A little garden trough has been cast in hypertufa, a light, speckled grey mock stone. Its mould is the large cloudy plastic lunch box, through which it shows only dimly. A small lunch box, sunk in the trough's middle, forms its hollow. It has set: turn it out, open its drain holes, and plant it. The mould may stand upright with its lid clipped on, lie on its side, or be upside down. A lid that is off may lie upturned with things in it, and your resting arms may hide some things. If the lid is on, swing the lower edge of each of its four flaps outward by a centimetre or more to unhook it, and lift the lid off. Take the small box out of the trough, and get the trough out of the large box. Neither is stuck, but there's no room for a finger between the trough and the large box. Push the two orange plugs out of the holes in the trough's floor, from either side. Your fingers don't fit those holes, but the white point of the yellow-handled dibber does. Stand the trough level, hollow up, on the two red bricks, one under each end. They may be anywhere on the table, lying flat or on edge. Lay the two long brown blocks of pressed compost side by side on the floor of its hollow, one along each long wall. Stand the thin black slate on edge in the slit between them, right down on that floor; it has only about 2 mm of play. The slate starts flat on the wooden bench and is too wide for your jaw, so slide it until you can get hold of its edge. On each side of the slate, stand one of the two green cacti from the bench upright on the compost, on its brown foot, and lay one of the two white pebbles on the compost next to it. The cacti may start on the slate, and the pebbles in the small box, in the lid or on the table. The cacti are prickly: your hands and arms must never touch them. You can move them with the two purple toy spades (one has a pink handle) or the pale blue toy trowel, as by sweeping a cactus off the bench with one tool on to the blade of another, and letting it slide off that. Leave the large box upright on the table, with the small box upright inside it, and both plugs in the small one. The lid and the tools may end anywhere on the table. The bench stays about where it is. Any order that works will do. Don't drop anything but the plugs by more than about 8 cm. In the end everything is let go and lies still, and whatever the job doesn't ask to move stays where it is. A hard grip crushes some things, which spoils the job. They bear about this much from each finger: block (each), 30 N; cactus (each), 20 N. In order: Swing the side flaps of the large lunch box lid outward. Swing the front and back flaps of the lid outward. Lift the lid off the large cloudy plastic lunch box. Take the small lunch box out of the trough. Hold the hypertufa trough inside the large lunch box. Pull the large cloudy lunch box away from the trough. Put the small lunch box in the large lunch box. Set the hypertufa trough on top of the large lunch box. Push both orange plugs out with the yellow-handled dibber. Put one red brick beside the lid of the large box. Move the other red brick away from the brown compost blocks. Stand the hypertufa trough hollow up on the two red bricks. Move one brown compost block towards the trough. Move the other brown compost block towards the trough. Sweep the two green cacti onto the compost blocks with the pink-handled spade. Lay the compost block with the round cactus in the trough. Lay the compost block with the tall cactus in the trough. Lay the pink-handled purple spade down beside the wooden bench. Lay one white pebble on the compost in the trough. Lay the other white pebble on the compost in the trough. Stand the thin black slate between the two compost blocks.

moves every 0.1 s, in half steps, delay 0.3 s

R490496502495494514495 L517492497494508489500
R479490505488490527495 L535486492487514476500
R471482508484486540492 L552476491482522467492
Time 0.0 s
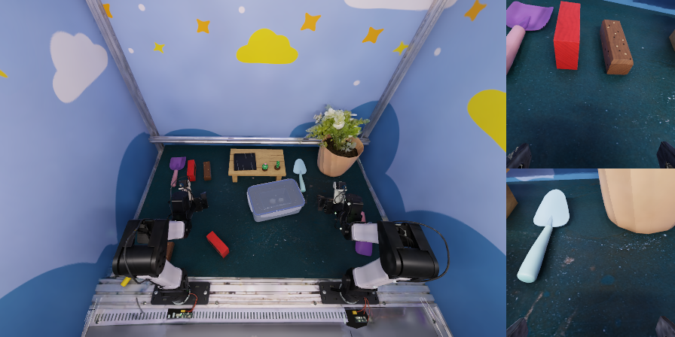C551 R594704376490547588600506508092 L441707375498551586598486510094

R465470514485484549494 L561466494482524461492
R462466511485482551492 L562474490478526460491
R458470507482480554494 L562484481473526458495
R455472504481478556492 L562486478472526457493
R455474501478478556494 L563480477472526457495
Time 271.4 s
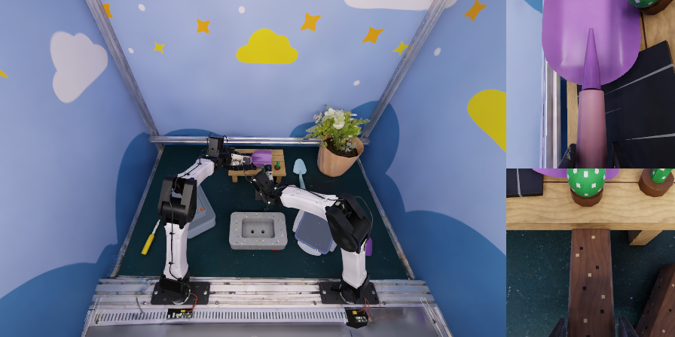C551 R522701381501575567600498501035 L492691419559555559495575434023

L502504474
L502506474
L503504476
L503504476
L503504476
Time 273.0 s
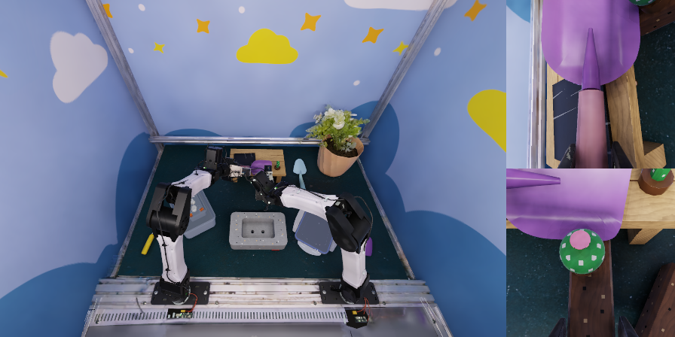C551 R523701381501575566600498501035 L492692406559556559495575434024

L501470542493502499490
L498470540489502500490
L497470538489502500490
L494494527487502499490
L491522513484502499490
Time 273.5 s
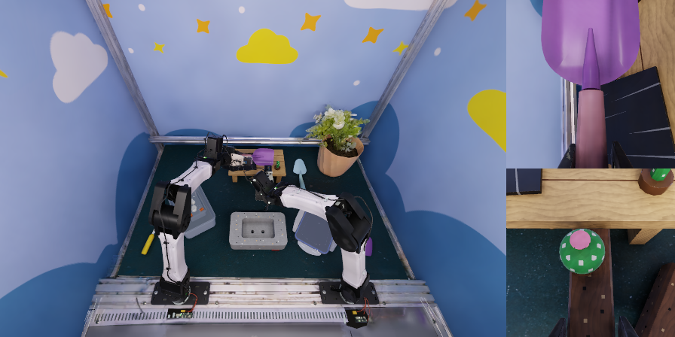C551 R523701381501575566600498501035 L494677415560551562495580440024

L490546505483502501490
L492548506486502500490
L495538509490502499490
L495530511493500499490
L495524511494500497490
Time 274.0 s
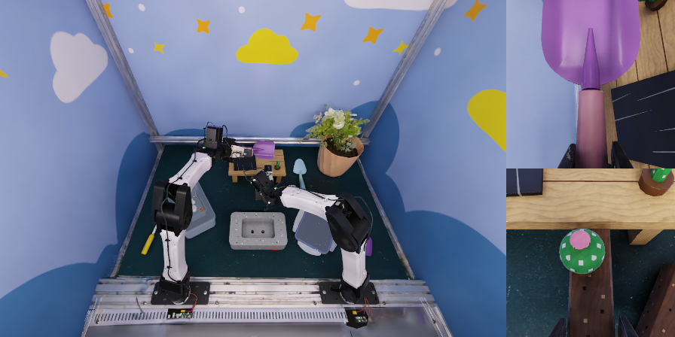C551 R522701381501575567600498501035 L494673417559553561494578438024

L497510509
L502498504
L503490503
L503494500
L503496500
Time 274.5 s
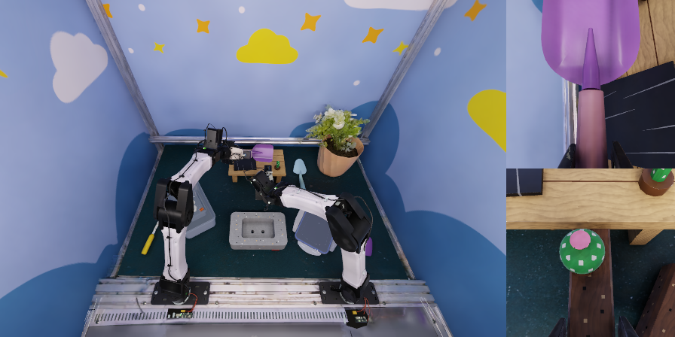C551 R522701381501575567600498501035 L493677418560555558494576435024

hold
hold
R501484487500494500500
R502470474500490500500
R502452466500476500500
R497432465501466501500
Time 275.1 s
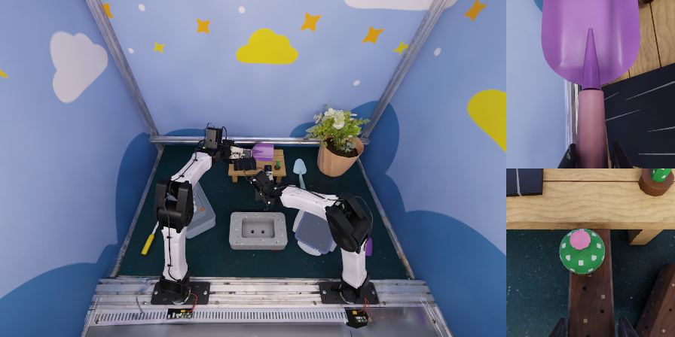C551 R523701381501575566600498501035 L493677418560555558495576435024

R493426463503456503500
R490432464501452501500
R489442462500448500500
R489446465499446499500
R492446462499446499500
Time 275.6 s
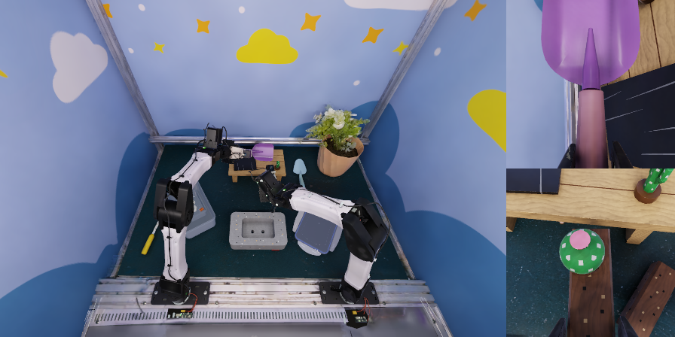C551 R524691374490574566599498517035 L493677418560555558495576435024

R492446459499446499500
R490454449499444499500
R488462442497444497500
R487476433494444497500
R484484427494444497500
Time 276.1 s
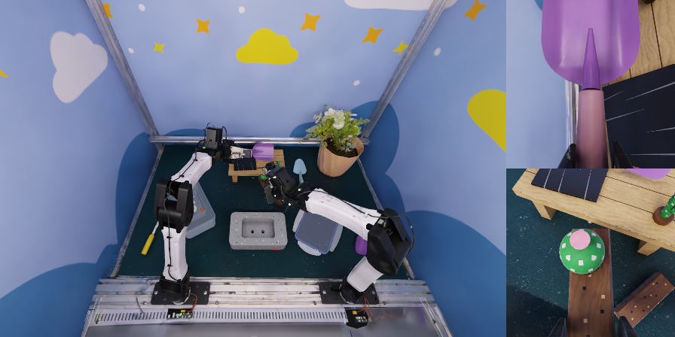C551 R524680369471573562590498544035 L493676418560554559495576435024

R485490423494444497500
R483490421496444499500
R480486419496442499500
R479484417497442500500
R478484416496442502500
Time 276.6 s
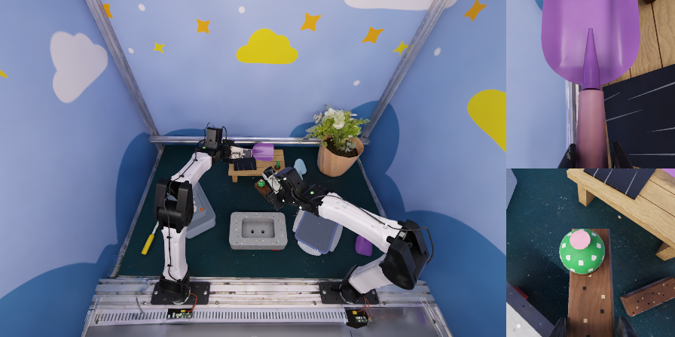C551 R524677358457575550574497568035 L493676418560554559495576435024

R477488413494442500500
R476488409494440500500
R477490407494440500500
R480492410493440499500
R483494413493442499500
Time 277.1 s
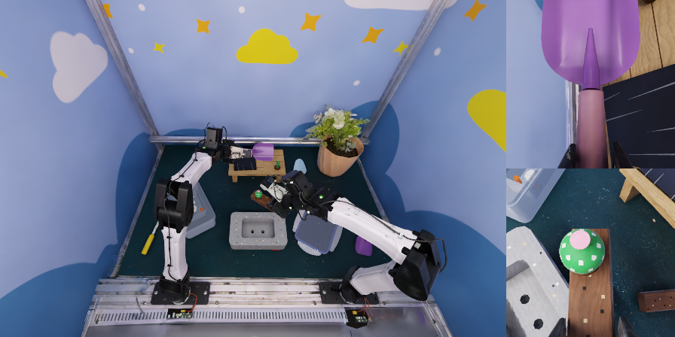C551 R522675347446576536552496586035 L493676418560554559495576435024

R488502420491442495500
R488502425493444493500
R488496442494456497500
R486494448494458497500
R484494455493460499500
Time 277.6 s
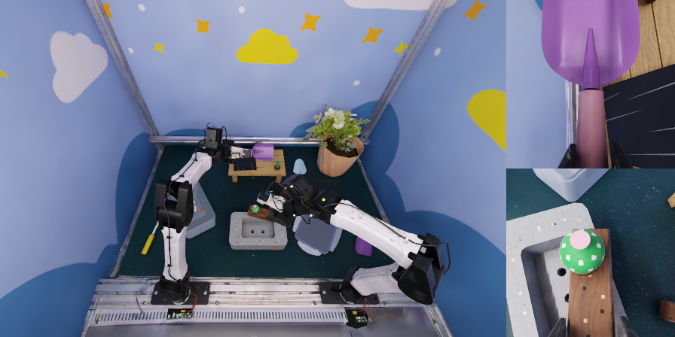C551 R521676335443580518525496597035 L493676418560554559495576435024

R483496457493460499500
R485496464492468500500
R485500467492476500500
R484502471490482499500
R482504472491484497500
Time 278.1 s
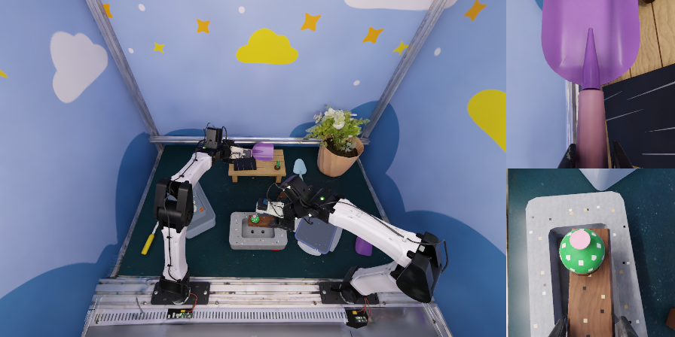C551 R522677330444583508508495600035 L493677418560554559495576435024

R484506476491488497500
R487502479493490499500
R488496483494492500500
R490496485494492500500
R491496486493492502500
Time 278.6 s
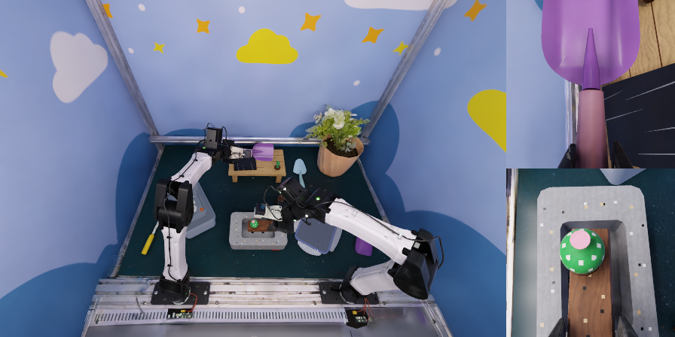C551 R521680328446584505503496600035 L493677418560554559495576435024

R491496486493492502500
R491494486493492502500
R491494486493492502500
R490492488494494503500
R494494489496496504500
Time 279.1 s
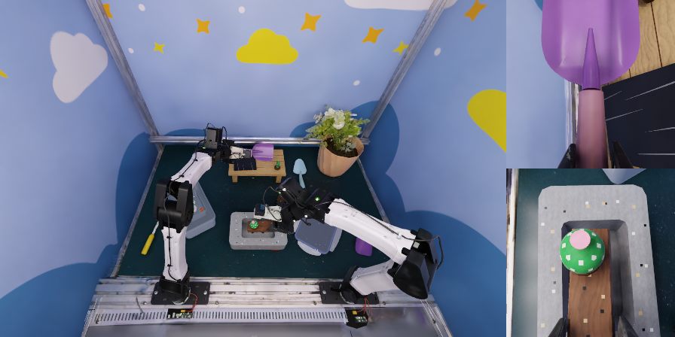C551 R521680328447585504502496600035 L493677418560554559495576435024

R496498493
hold
hold
hold
hold
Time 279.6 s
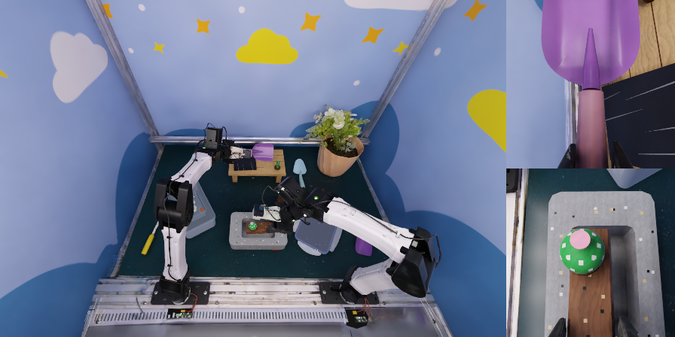C551 R519679326446584501500499600035 L493677418560554559495576435024

hold
R496508499
R493516496
R490524496501500499500
R491534497
R496538502
R499542504
R500534506
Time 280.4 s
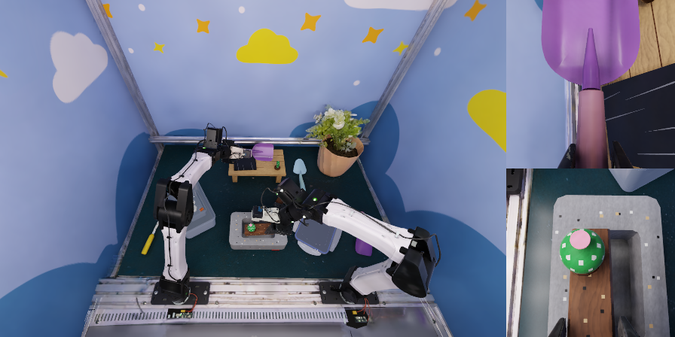C551 R518681325445584500497499600035 L493677418560554559495576435024

R500532506
R503532503
R503532503
R503532503
R503532503
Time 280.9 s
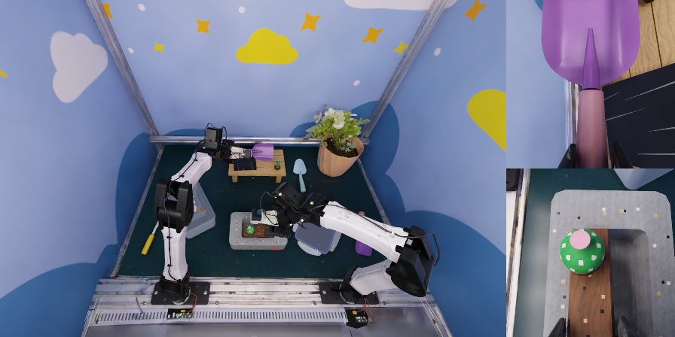C551 R517685325445583500497498600035 L493677418560554559495576435024

R503532503
R504530501
R504526501
R504522501
R504518501
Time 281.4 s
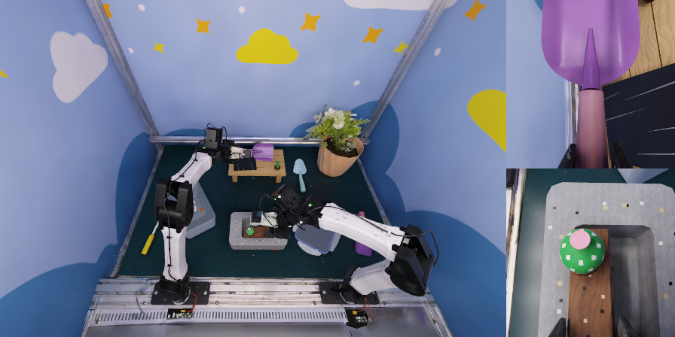C551 R517687325445583500498498600035 L493677418560554559495576435024

R504518501
R504518501
R504514501
R504510501
R504504501
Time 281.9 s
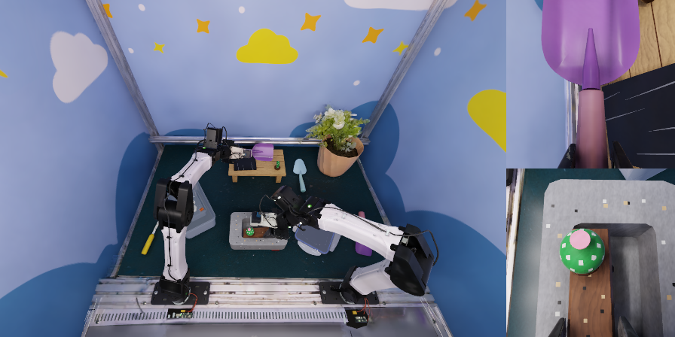C551 R517689325445583500498498600035 L493677418560554559495576435024

hold
hold
hold
hold
R502498504
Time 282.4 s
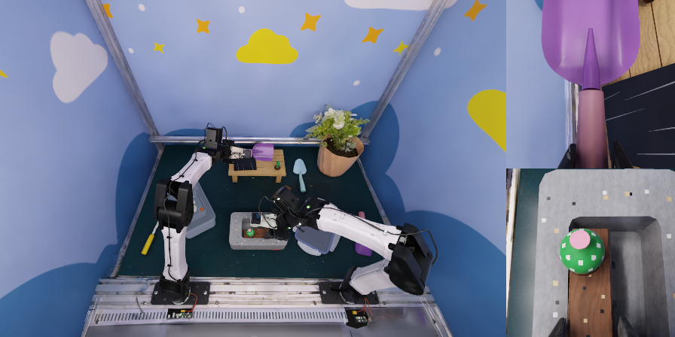C551 R518690325446584501499499600035 L493677418560554559495576435024

R500498508
R500498508
R500498506
R499496504
R499496504
R499496504
R499496504
R499496504
R499496504
R499496504
R499496504
R499496504
R499496501
R500496500
R499496499
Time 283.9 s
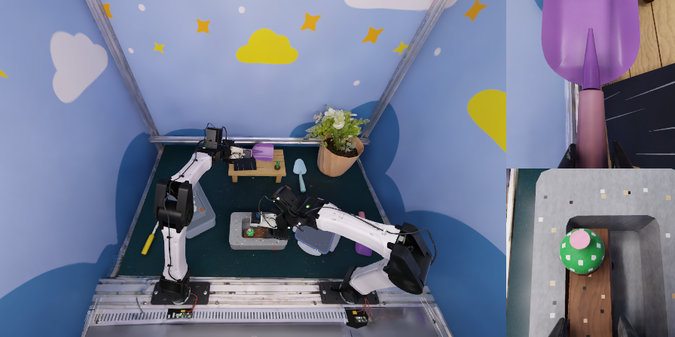C551 R518691326447585501499499600035 L493677418560554559495576435024

R499496499
R499496499
R499496499
R499496499
hold
R499498499499498501514
R499498499499498501513
R500498500499498501508
R503504497
R504506498
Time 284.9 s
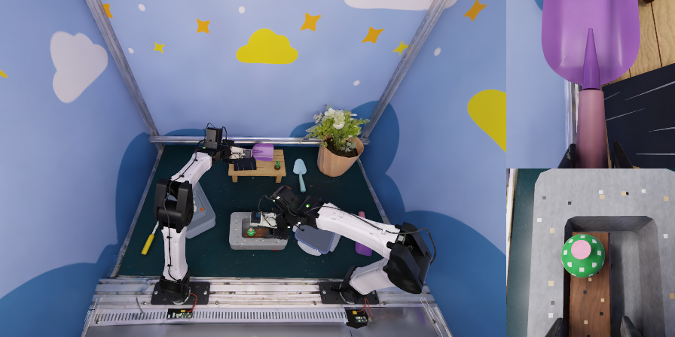C551 R517690326446584501499498600047 L493677418560554559495576435024

R504506498
R514478500
R526450502
R529440513501516499500
R526442522503528503500
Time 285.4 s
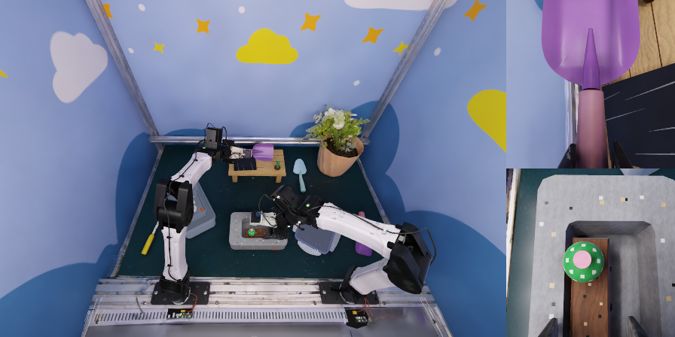C551 R517689326446584500498499600047 L493677418560554559495576435024

R528466529501542501500
R528486540501552499500
R527494550503556497500
R527496556504560498500
R527496559506562500500
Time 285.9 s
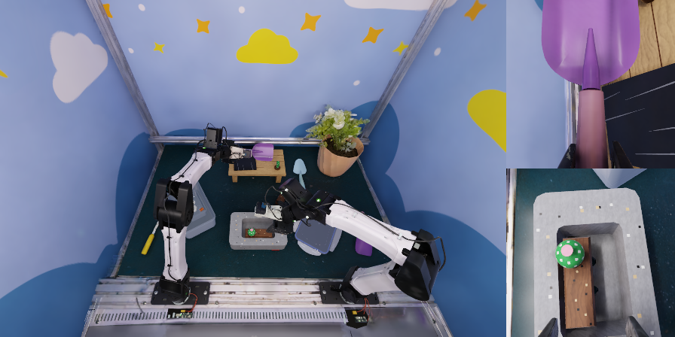C551 R521680330444582508512498599047 L493677418560554559495576435024

R527498561504562501500
R527498561506562503500
R529500563507564501500
R529502563507564501500
R529504563507564501500
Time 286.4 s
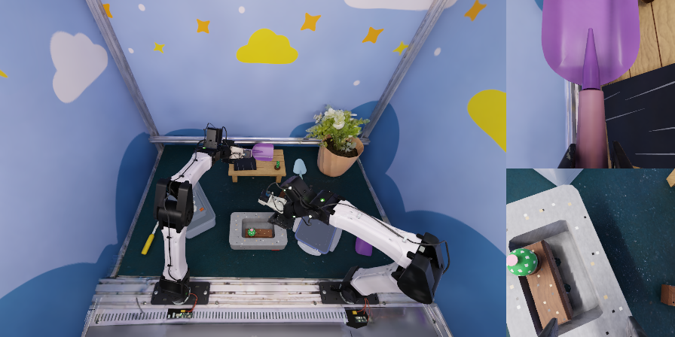C551 R525678339450582526543497590047 L493677418560554559495576435024

R530506564509564503500
R529510566509564503500
R529516568509566503500
R528518567507566501500
R529518566509566503500
